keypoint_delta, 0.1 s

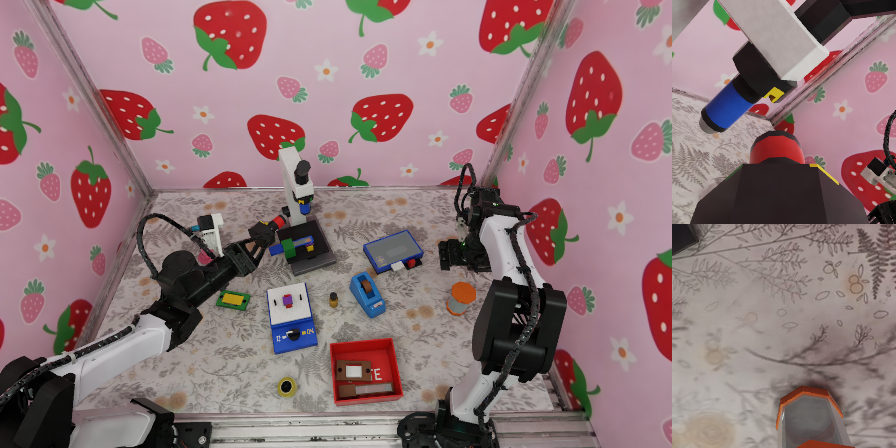R 304 749 488, 1 98 18, 100 0 -5, 83. L -170 627 479, 67 0 75, 52 -72 -46, 56. Camera 884, 0 77 64, 100 1 0

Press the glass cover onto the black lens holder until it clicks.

R506494489493502485500504465 L500500500479530519521471481
